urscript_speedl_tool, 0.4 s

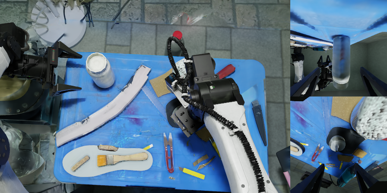R 131 722 94, 1 100 -2, 78 1 63, 72. L -193 732 220, 86 51 1, -4 4 100, 93. Camera 826, 0 98 20, 100 0 0

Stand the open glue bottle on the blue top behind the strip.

speedl(in_tool([-0.029, 0.009, -0.030, 0.00, 0.01, 0.00]), a=5) # right
rq_move(59) # right
speedl(in_tool([-0.002, 0.002, -0.001, 0.00, 0.00, 0.00]), a=5) # left
rq_move(0) # left
